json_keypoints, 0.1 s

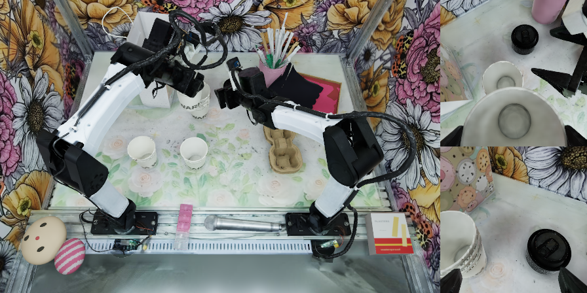R 422 -19 170, 76 43 -49, 49 -87 0, 89. L 357 105 278, 50 -34 -80, -55 -83 0, 88. Camera -183 24 889, 46 -2 -89, 0 -100 2
{"right": {"points": [331.1, -70.5, 229.5, 395.2, 28.3, 170.1, 448.8, -67.1, 170.2]}, "left": {"points": [297.2, 145.9, 373.4, 327.3, 60.5, 277.9, 387.1, 150.4, 277.5]}}

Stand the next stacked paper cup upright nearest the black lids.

{"right": {"points": [373.2, -88.2, 218.6, 421.1, -1.5, 131.8, 471.9, -97.5, 131.8]}, "left": {"points": [259.8, 136.8, 369.9, 284.3, 48.6, 276.0, 351.5, 130.1, 276.4]}}
